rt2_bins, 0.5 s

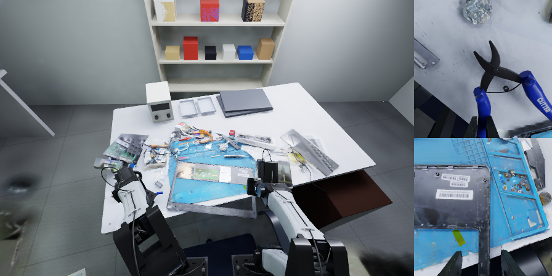R 287 -175 55, 48 -6 -87, -13 -99 -1, 41. L 210 288 41, 6 4 -100, 89 -45 4, 11. Camera -42 64 806, 63 -4 -78, -4 -100 2

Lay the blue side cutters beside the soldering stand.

0 128 128 128 128 128 128 144 128 128 126 128 128 128 255
